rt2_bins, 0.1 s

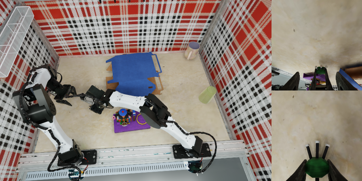R 282 234 39, 17 50 -85, 94 -34 -1, 37. L 314 357 91, -14 -36 -92, 93 -36 0, 65. Camera -111 3 874, 51 -3 -86, -6 -100 0

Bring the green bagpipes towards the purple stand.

0 127 127 123 126 129 128 189 128 128 128 128 128 128 77
